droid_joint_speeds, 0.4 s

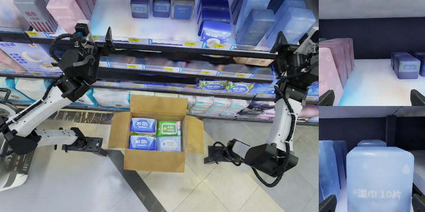R joints -23 68 71 7 -20 4, 383 -500 486, 99 -4 16, -4 -100 -2, 93. L joints -43 69 72 11 -42 11, 339 237 499, 98 0 18, 0 -100 -2, 93. Camera -149 -21 966, 39 1 -92, 7 -100 2

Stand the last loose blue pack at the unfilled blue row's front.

[-0.11, -0.17, -0.07, -0.09, -0.12, 0.03, 0.00, 0.00, 0.00, 0.00, 0.00, 0.00, 0.00, 0.00]
